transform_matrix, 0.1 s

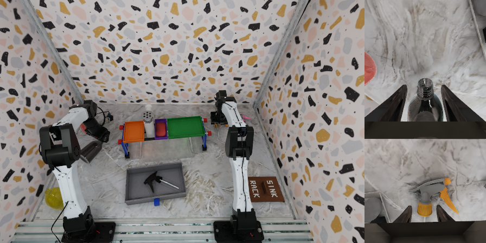R 563 -292 32, 25 -1 -97, -1 -100 0, 50. L 447 366 43, 8 -4 -100, -48 -87 -1, 61. Camera -128 -58 873, 64 -2 -77, -1 -100 1
right matrix: 0.969 -0.006 0.247 0.563 -0.005 -1.000 -0.006 -0.292 0.247 0.005 -0.969 0.032; gripper: 0.050
left matrix: 0.871 -0.485 0.078 0.447 -0.483 -0.875 -0.037 0.366 0.086 -0.005 -0.996 0.043; gripper: 0.061

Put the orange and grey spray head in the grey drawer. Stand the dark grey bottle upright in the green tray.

right matrix: 0.973 -0.004 0.230 0.562 -0.002 -1.000 -0.010 -0.292 0.230 0.009 -0.973 0.017
left matrix: 0.881 -0.469 0.060 0.443 -0.468 -0.883 -0.035 0.367 0.069 0.003 -0.998 0.028; gripper: 0.060
